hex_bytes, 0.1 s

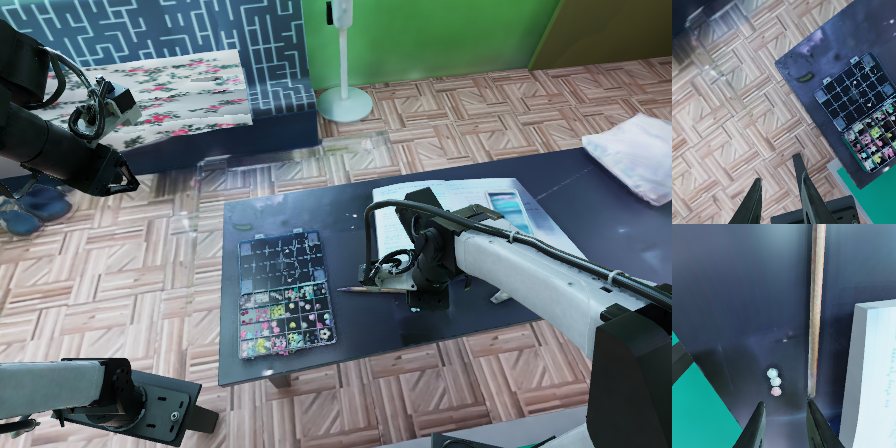R 152 621 248, -1 100 6, 8 -6 99, 27. L -320 410 344, 18 92 35, 90 -1 -44, 26. Camera 674, 0 84 55, 100 0 0

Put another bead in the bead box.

7E18088187F880D815B5D800800800800800800B53
